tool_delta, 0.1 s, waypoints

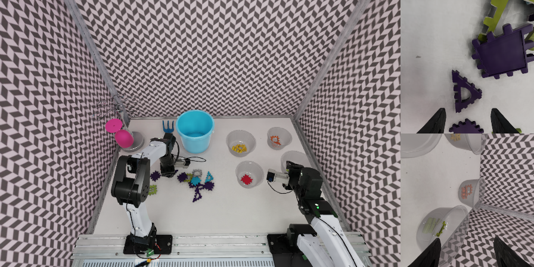R 392 736 381, 7 49 87, 2 -87 48, 63. L -173 857 430, 0 100 0, 16 0 -99, 55. Camera 892, -1 78 63, 100 1 0

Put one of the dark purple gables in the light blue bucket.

R499502499499499501501 L504495514499500500499
